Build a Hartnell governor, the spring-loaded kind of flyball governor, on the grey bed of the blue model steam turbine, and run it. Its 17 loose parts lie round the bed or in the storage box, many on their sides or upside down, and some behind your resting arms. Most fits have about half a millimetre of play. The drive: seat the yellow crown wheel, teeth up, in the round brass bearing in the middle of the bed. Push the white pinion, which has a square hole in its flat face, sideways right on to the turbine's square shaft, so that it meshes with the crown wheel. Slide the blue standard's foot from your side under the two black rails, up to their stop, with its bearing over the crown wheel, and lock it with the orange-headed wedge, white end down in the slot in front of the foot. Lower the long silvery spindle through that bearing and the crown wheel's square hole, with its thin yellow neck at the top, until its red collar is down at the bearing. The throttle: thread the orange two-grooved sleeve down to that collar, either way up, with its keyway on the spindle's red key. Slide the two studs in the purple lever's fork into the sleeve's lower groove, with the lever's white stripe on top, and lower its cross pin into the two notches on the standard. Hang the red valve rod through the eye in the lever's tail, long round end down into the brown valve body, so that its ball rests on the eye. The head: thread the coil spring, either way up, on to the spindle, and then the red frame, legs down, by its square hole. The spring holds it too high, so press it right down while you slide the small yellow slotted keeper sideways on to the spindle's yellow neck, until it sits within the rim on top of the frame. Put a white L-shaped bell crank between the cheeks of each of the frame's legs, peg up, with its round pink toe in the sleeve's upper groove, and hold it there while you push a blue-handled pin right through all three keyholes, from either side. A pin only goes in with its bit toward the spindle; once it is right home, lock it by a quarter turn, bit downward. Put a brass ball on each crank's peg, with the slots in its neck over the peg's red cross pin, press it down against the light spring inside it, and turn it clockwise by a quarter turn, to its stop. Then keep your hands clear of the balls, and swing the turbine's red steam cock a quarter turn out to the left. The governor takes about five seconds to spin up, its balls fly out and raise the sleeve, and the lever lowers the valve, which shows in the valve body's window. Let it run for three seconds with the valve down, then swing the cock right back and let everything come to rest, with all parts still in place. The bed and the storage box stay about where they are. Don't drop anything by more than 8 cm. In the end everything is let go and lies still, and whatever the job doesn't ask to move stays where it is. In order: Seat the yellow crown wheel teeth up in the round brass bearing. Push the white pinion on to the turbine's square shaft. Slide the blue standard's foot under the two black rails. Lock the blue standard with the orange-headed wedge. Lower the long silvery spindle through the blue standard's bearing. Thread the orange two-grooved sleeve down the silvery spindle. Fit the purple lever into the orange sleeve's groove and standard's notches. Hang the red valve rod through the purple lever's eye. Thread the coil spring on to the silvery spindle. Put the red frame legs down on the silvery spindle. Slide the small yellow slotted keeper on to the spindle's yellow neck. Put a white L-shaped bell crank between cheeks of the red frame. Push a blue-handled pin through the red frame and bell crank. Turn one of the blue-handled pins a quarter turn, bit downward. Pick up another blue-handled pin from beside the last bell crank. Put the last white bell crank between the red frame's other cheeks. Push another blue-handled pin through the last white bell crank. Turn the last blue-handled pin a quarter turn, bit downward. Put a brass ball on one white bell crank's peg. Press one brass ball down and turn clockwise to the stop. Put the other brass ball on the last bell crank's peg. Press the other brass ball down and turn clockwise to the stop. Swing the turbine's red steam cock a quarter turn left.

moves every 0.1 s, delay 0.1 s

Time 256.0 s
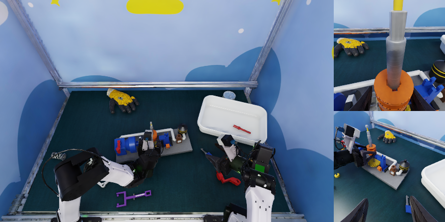C550 R545671343433537565569499572059 L482695374506519598600499494055

L501498500
hold
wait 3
R485506500498493498484 L499498489
R471512500495486496484 L498496478
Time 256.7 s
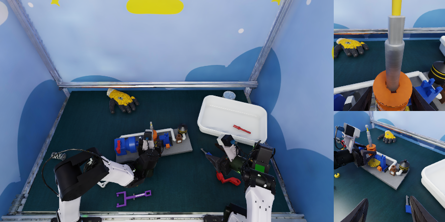C550 R545671343433537565569499572056 L483694374506519598600499494055

R474511501495487496490 L497496479
R475513501495488494500 L492496476
R473511501497487492500 L489497475499497501500
R476506501500488493500 L488500479498497502500
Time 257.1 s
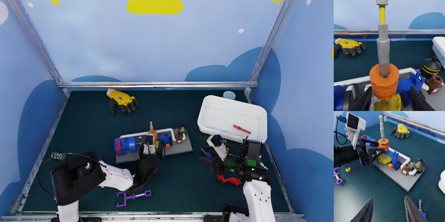C550 R535676342425544550557503582044 L485692367509517598600497492055

R476507501500488493500 L483488485497499505500
R475509500500488493500 L475478494495501508500
R473507498501488493500 L472475497494501509500
R474508497502488492500 L468481507492504511500
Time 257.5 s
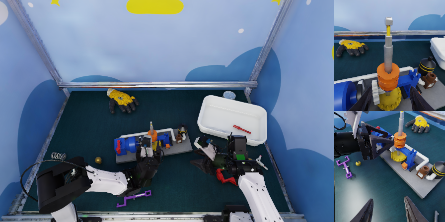C550 R526681340421550535543505590044 L482685363509518598600497491055

R474508497502488492500 L466497515488507517500
R473509496501487492500 L465505520486510520500
R472511494502487492500 L464507517485513520500
R471512492503486492500 L466506512485516518500
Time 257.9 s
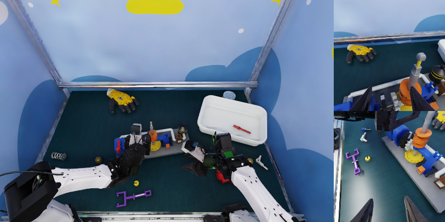C550 R517685336420557521529505596044 L470677369509525596599504490055

R472511491503487493500 L469506508486516516500
R472512490503487492500 L469507501486518514500
R472512489504487492500 L468507496485520512500
R472512488504487493500 L467505493485520510500
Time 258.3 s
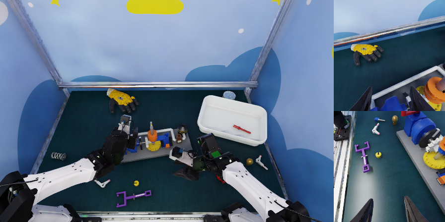C550 R507690330423563507513505599044 L457676373515537592597513479055

R473513487505487493500 L468504486486520508500
R473514485505487493500 L471504479487522506500
R472515484506487494500 L472503474487522504500
R473518483506487494500 L475500467489523502500
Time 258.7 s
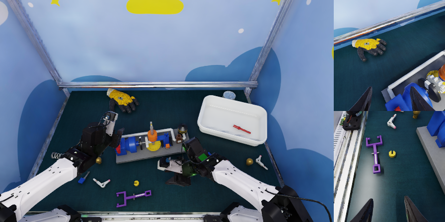C550 R499696323428569495497504600044 L443674372523548585593515466055

R474520483506488495500 L480500462490523499500
R474523482506489495500 L484499458492524497500
R480521490505493497500 L488498454494523494500
R487519497504497498500 L494499452496522493500
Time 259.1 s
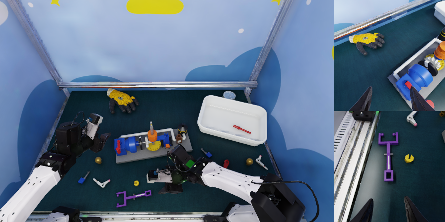C550 R491703315433573487481501598044 L432671363535553577587511453055

R493516503 L501501454497521492500
R494514502 L504505459497519492500
R496510500 L506513465497517492500
R497507499 L508516469498515492500
